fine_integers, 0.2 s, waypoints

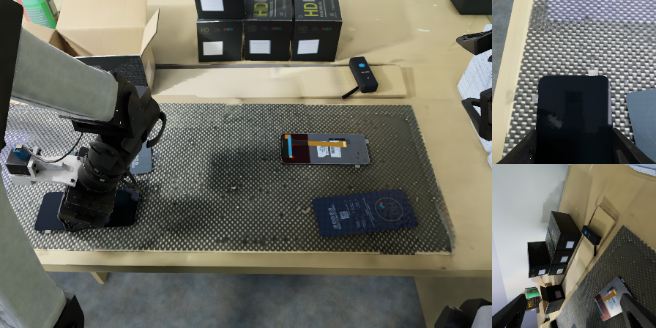R 358 -301 196, 87 23 -43, -35 -32 -88, 93. L 245 288 14, -5 58 -81, 100 7 -1, 73. Camera -90 2 559, 61 2 -79, 2 -100 -1
35824,-30099,19635,-18430,11161,-9404,9338,24499,28773,1396,-17910,-19133,-5643,7305

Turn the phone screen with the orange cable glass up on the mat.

35778,-30075,19629,-18457,11092,-9392,9460,24496,28764,1390,-17934,-19111,-5627,6893
